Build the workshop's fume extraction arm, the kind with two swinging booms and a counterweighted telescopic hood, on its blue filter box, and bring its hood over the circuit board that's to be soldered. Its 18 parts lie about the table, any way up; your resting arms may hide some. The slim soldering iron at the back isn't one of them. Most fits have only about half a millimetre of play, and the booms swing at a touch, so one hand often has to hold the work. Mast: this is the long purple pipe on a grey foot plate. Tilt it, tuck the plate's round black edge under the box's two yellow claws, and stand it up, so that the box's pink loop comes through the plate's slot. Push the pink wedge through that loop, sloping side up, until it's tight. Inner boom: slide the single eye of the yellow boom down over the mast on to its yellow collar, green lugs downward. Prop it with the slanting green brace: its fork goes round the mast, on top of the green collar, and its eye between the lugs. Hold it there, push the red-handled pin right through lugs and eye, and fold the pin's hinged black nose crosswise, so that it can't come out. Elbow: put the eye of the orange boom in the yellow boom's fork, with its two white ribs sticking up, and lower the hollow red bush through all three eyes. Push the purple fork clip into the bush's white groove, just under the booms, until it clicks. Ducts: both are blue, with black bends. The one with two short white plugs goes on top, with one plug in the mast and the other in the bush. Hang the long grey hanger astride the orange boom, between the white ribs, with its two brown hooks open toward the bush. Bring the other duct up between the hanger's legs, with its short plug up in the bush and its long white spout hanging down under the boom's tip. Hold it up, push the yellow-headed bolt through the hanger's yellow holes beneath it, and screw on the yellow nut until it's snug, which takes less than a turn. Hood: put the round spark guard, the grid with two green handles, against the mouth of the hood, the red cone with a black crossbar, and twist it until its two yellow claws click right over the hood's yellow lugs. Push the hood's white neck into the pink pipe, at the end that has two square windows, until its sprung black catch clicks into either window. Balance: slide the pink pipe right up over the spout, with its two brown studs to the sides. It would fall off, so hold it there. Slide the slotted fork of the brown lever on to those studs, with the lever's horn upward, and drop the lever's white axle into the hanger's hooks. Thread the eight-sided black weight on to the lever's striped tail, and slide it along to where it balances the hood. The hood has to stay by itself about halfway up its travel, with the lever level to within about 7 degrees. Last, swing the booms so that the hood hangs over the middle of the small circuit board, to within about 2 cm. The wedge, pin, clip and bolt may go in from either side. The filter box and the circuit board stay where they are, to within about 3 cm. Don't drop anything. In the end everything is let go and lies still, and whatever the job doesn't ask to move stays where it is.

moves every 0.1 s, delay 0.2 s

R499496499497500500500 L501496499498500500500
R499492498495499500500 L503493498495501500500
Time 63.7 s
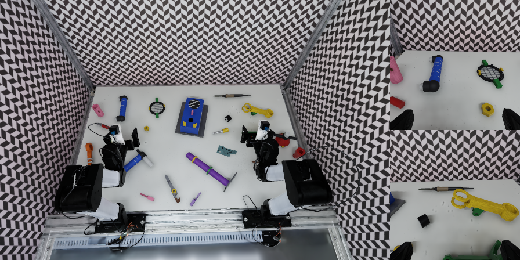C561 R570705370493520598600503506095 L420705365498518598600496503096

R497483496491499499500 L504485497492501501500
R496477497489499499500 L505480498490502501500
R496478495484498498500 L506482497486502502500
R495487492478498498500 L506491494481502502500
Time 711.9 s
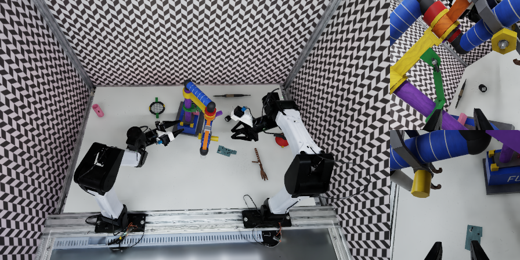C561 R541686348424565498516521596032 L487685358591490540536568436036

R535515502497497480500 L486523514486485496500
R537516503497498479500 L486524514486484496500
R540517504497498478500 L485526515485483496500
R536514505497498480500 L485527513485484497500
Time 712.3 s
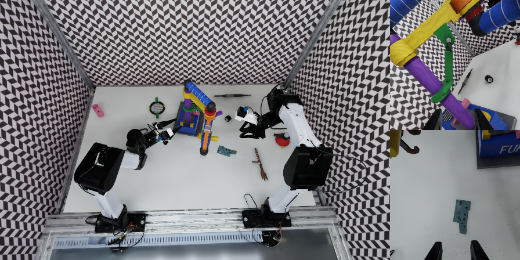C561 R550691351436577497517518597032 L483687362584491553547560435036

R539516506497498479500 L486530513484484498500
R541517506497498478500 L486532513483483498500
R537514505497499480500 L487531511485485498500
R540514506498499479500 L485531511484484497500
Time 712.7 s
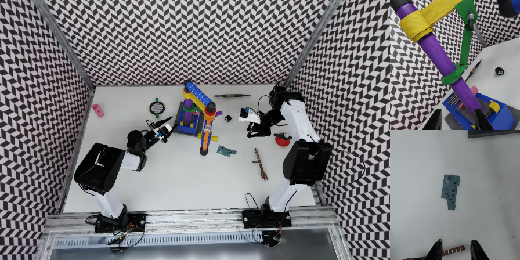C561 R561697355454589496519514597032 L478690368573494568561550439036

R542514508498498478500 L484532511484483497500
R539512509499498480500 L486532509484485497500
R541514511499498479500 L485534509484485497500
R544515511499498477500 L484535510483484497500
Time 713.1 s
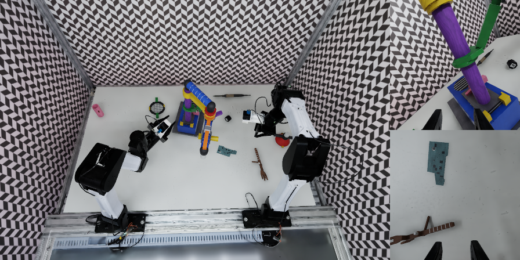C561 R571702358472596495520511597032 L474694372562499579572541444036

R540512510499498479500 L486533509485485497500
R542513511499498478500 L486533509485484496500
R545513512500497477500 L485532511485483496500
R541511512500498479500 L486529510486485496500
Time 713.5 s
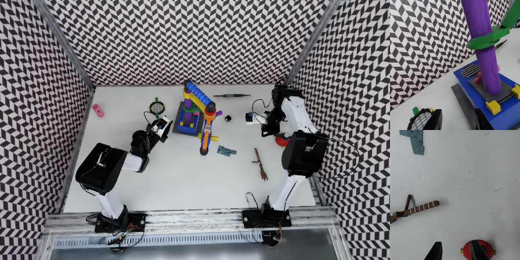C561 R582708361490599494520508598032 L470699375550507586581532451036

R543511513500498478500 L486527512487484495500
R545512514500498476500 L486527513487483494500
R541510514500499478500 L488527511488485495500
R530505510500499484500 L486529512486483494500
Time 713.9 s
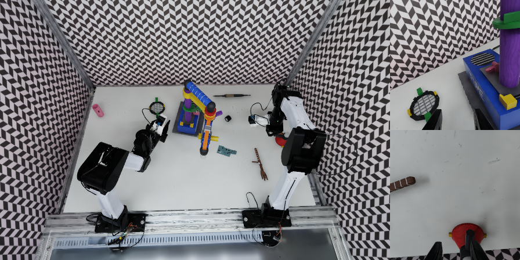C561 R592713365509599494519504598032 L466705378537515592589522461036

R519499505500500490500 L484531514485481493500
R512495503501500494500 L482535516484479492500
R509495501500500496500 L481538516483477492500
R507495501500500497500 L480542513482478493500
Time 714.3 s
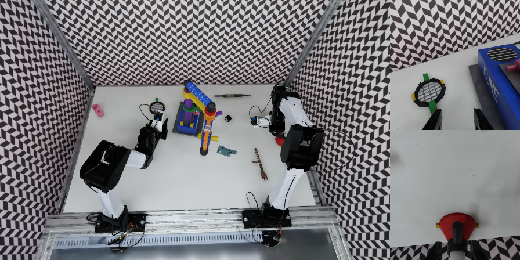C561 R599716368522597495519501598032 L462709383523523595596512474036

R506495500500500497500 L482541511483479494500
R505496500 L484538507485483496500
R503497499 L485536504486486498500
R502498499 L487533501488489499500
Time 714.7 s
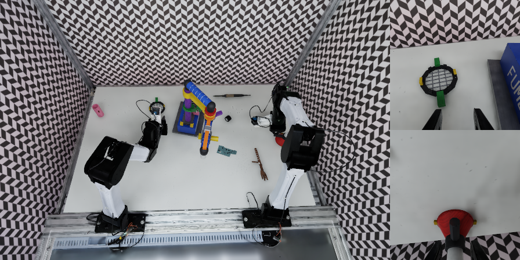C561 R600715368523597496518500598032 L458714388508533594600502491036

R501498499 L489530500490491500500
L490528500491492500500
L491526500492493501500
L491524501492493501500
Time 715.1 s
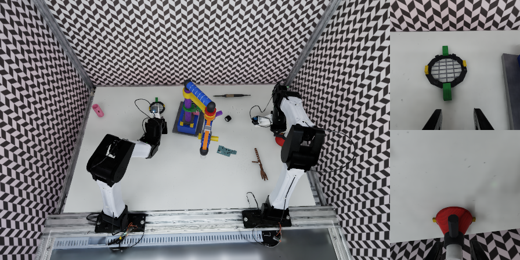C561 R601715368525597496518499598032 L455720390498542591600498503036

L491523501493494501500
L492522500493494501500
L492521499494496501500
L493519499496497501500
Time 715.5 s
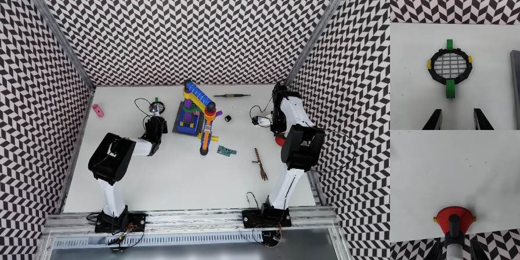C561 R601715368525597496518500598032 L453723391494547588600498508036

L494517498497497501500
L494516499497498501500
L494515499498498501500
L495514499498498502500
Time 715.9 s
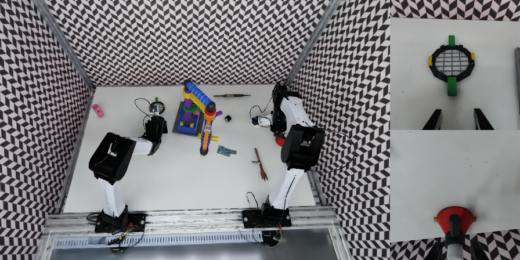C561 R601715368525597495518500598032 L453724390493549587600498510036

L496512499
L497505500
hold
L499498501
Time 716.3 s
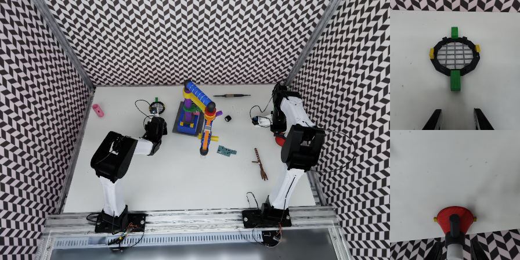C561 R601715368525597495518500598032 L452728390491551585599500511036

hold
hold
hold
hold
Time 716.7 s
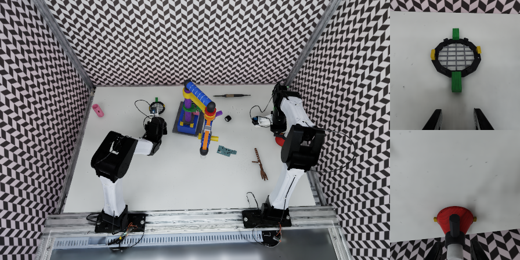C561 R601715368525597495518500598032 L452727390490550586599499512036

hold
L500502499
R501506499 L499507510
R503511499 L498512518
R503512499 L499511520
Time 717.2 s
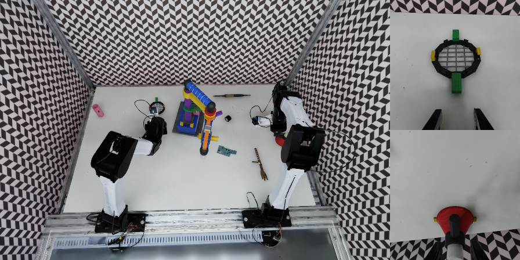C561 R601715368525597495518500598032 L452727390490550586599499512036

R503516498 L501506520
R503518499 L505501519
R503517499 L506499517501503499500
R503517500 L506500514
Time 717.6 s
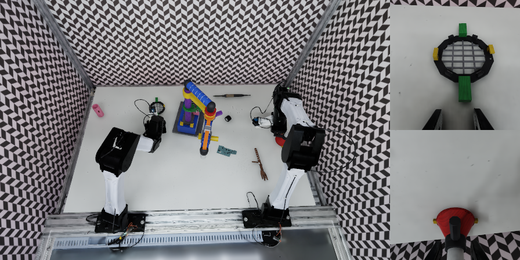C561 R602717367525597495519500598032 L449733395487552585599500515036

R503517501 L505500510
R502518500 L505501508
R502517500 L505502507
R502517500 L505501505
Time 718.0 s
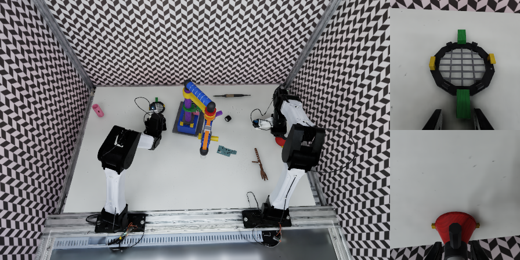C561 R603720367525597496519499598032 L449733399488550585599499515036

R502519499 L505501504
R502521498 L505501502
R501520497 L505501502
R501517498 L505501502
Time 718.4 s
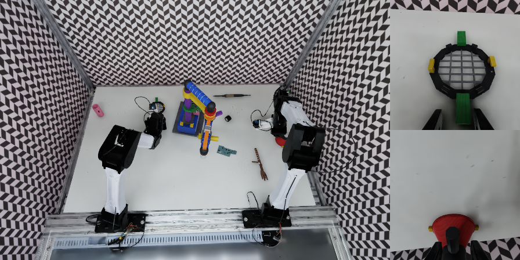C561 R604721368525597497519498598032 L449733400488550586599499515036

R500515498 L505501502
R500514498 L504501502
R499514497497500501500 L503501501
R499514497497500501500 L502501500
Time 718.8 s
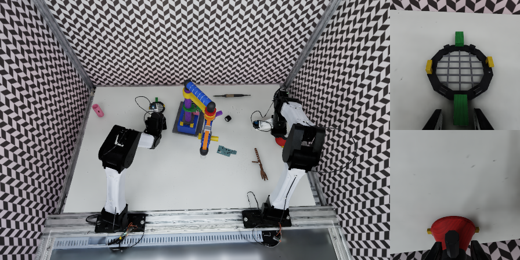C561 R604723368525597498519497598032 L450733400489550586599499513036

R499513497
R500508498
R500502500
hold
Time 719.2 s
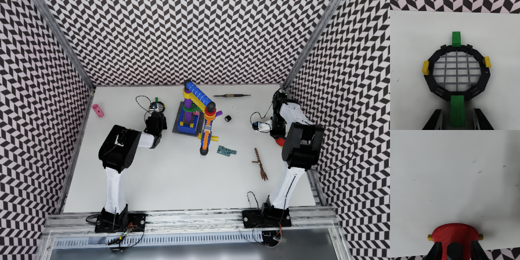C561 R604726367525597495519500598032 L450733400490551586599499512036

hold
hold
R500499500500500500468 L500501499500500500465
R500499500500500500468 L500501499500500500465
